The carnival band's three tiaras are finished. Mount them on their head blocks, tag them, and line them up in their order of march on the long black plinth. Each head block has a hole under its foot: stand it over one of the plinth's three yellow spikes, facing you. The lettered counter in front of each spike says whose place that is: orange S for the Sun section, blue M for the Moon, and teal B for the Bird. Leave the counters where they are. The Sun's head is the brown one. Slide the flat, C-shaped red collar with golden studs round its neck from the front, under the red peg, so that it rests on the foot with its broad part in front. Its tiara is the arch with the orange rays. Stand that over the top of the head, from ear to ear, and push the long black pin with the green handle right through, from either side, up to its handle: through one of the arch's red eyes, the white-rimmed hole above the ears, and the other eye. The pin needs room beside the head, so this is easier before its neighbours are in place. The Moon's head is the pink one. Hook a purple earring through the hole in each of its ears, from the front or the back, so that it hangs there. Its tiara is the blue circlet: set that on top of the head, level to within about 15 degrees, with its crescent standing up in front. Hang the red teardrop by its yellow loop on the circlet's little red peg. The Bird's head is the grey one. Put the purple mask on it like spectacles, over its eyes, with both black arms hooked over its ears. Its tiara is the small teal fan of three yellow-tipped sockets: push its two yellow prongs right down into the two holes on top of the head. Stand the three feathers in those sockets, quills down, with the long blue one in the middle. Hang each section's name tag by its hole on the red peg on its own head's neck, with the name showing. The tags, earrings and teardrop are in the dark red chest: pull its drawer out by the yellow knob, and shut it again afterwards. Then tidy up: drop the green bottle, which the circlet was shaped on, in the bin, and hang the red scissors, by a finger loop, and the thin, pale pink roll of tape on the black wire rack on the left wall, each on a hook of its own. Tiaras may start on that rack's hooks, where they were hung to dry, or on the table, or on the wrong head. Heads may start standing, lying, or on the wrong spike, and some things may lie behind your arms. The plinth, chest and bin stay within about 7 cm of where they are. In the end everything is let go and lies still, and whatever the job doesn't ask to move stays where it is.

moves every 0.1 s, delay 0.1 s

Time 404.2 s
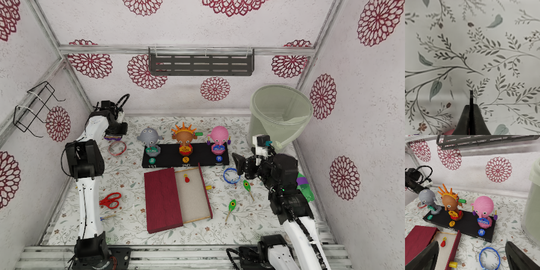C551 R535649351456527585589521539079 L395714425503592540600497499003

R474497496501514519500 L519420500513499495498
R487495500501513515500 L515435502512500496498
R489494500502514515488 L517446497510500495498
R485493499502513516488 L520454492509499495498
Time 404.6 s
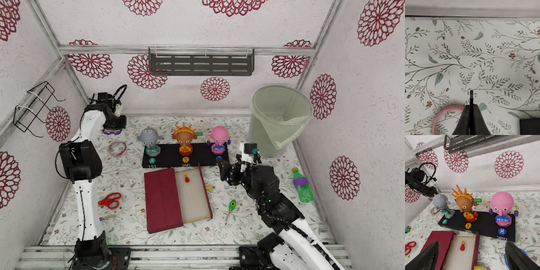C551 R526651348458523587588534534075 L399697423505589546600494500003

R471497493502510517493 L524454487508499494498
R481497497501510514500 L520453495510499495498
R484496499501512514490 L521447497513499495498
R482494498501512516490 L522450493512499495498
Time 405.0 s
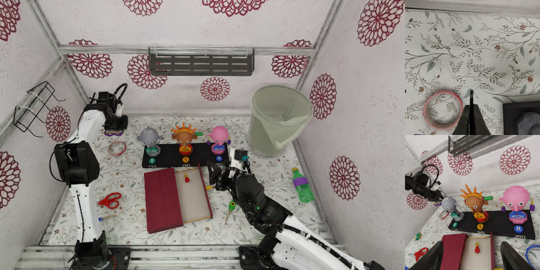C551 R515653345457520588585543531064 L405692417508589545600490501003

R471497492501509517494 L526452487511499494498
R480498496501508514500 L522455496512499495498
R482498496501510515492 L523455496513499494498
R479496495501510516492 L524457494513499494498
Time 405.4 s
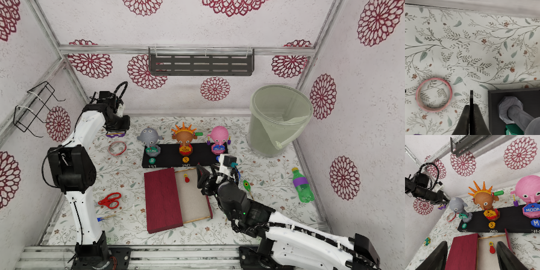C551 R505656341458517589581552528055 L412685409511588546599487502003

R469497490500508518500 L527459487512499493498
R479496494500507515500 L523460495512499494498
R479494496500508516493 L524458495513499494498
R476488495501509519493 L525460493513498494498
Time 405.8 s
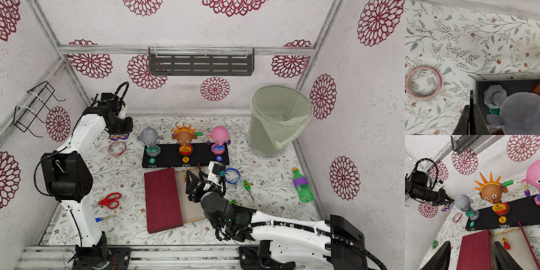C551 R495659337459513590576560525048 L419680402514587548598483503003

R465493491500507519500 L529463485511498494498
R474492494500506515500 L523464493511498495498
R476490497500507517500 L522461494512498494498
R472489497500507518500 L523464492512497494498
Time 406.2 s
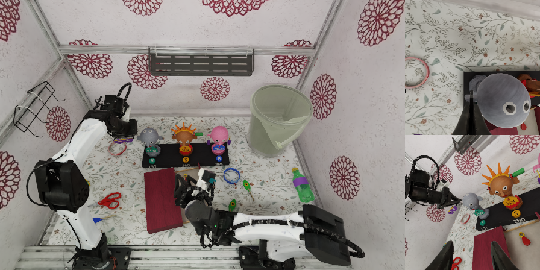C551 R485661334461510591569569522045 L427676394517585549598478503003

R461495494500506518500 L527467484511497493498
R472496496500505514500 L523467492511498494498
R473496501500506515500 L523464493512497494498
R471494505499506516500 L524466492512496494498
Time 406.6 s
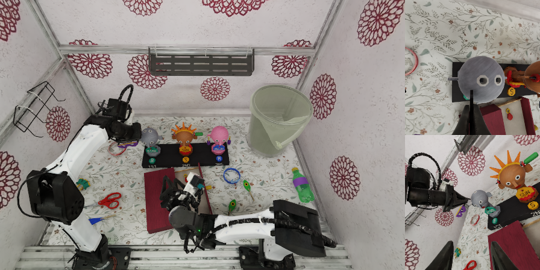C551 R474662333462505592560577520045 L434672386521584551596474504003

R461497506499506517500 L528469484511496494498
R472499503499504512500 L521469492511497494498
R481499505499503510500 L520466493512496494498
R486498508499503508500 L522467492512495493498
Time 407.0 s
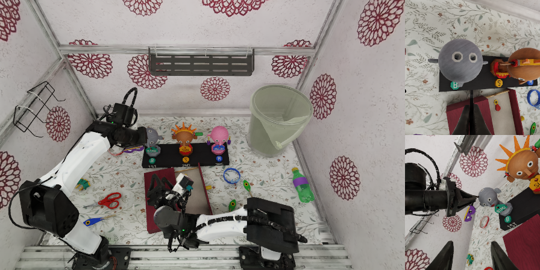C551 R464663334465501594551584518045 L442669378523582552595470505003

R482499511499503507500 L526469485511495493498
R486502509500503504500 L522470492511497493498
R493503507500503502500 L521467494511496493498
R499501506 L522469492511495492498
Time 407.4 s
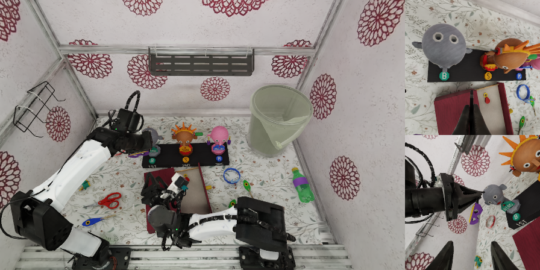C551 R459663335465500594545588517045 L449666370526580554594466506003

R500500505 L528469485511495492498
R499500505 L523471490510496492498
R499501505 L520468493511495491498
R499502504 L518471495510495491498
